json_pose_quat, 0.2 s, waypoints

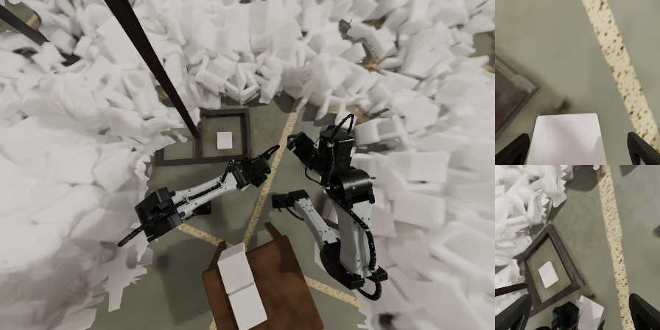R 224 -229 273, 64 10 -76, -49 -71 -50, 93. L 165 -78 75, 21 -33 -92, -76 -64 6, 93. Camera 74 -6 772, 17 -5 -98, -8 -100 4
{"right": {"position": [0.224, -0.229, 0.273], "rotation": [0.172, -0.875, 0.340, -0.301], "gripper": 0.093}, "left": {"position": [0.165, -0.078, 0.075], "rotation": [0.108, 0.891, -0.408, 0.167], "gripper": 0.093}}

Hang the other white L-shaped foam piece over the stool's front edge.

{"right": {"rotation": [0.172, -0.875, 0.339, -0.300], "gripper": 0.094}, "left": {"position": [0.168, -0.075, 0.074], "rotation": [0.100, 0.893, -0.405, 0.168], "gripper": 0.094}}
